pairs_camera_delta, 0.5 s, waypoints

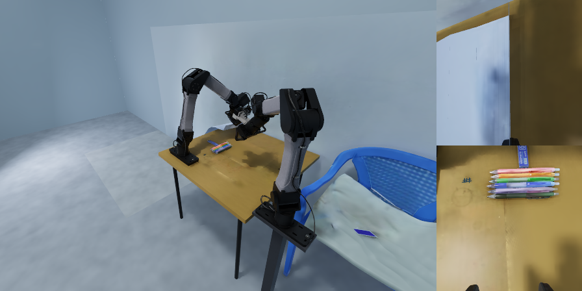R 109 -43 982, -42 41 81, 77 -32 56, 45. L 119 -140 1314, 15 46 88, 51 72 -46, 1. Camera 598, 0 -87 -49

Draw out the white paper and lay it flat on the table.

R: position x=+67 y=+40 z=-106 rotation rx=+1.1 ry=-2.1 rz=+0.1 grip=+1 | L: position x=+78 y=+53 z=-59 rotation rx=+12.1 ry=-6.7 rz=+2.0 grip=-1
